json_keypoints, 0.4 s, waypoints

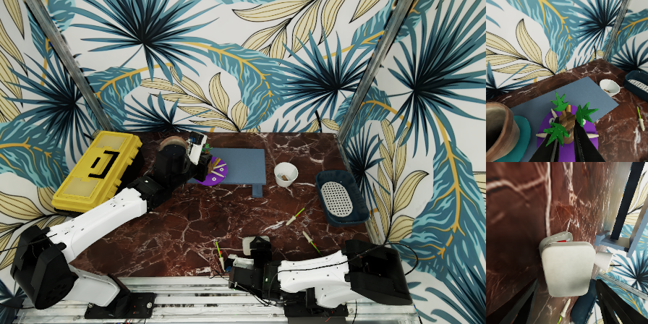R 158 -130 51, 77 3 -64, 64 4 77, 78. L 393 46 273, 81 -47 -36, -50 -87 -1, 15. Camera -115 -56 882, 62 -2 -78, -1 -100 2
{"right": {"points": [65.7, -133.7, 127.6, 126.9, -132.0, 13.3, 189.2, -127.9, 88.8]}, "left": {"points": [296.6, 102.1, 316.7, 384.6, 30.9, 272.9, 402.4, 61.7, 273.1]}}

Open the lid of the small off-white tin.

{"right": {"points": [112.7, -132.0, 165.1, 139.3, -131.7, 40.2, 213.4, -128.8, 86.6]}, "left": {"points": [296.7, 102.2, 316.8, 388.6, 37.8, 273.1, 398.6, 55.1, 273.2]}}
